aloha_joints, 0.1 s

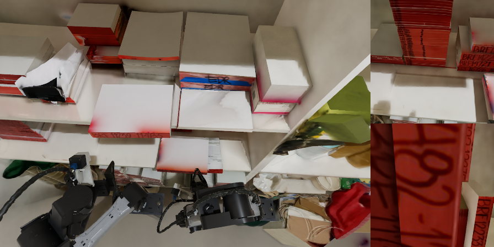R joints 101 117 37 -44 84 33, 127 -11 57, 99 14 -9, 8 4 100, 34. L joints -38 7 67 -91 -38 -22, 70 308 295, 90 7 -42, 9 -100 1, 83. Camera -96 39 887, 48 1 -87, 5 -100 1
[-0.671, 0.131, 1.164, -1.597, -0.671, -0.381, 0.89, 1.767, 2.047, 0.645, -0.764, 1.465, 0.572, 0.37]

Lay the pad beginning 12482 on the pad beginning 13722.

[-0.671, 0.131, 1.164, -1.597, -0.671, -0.381, 0.89, 1.811, 2.022, 0.726, -1.149, 1.455, 0.856, 0.00]
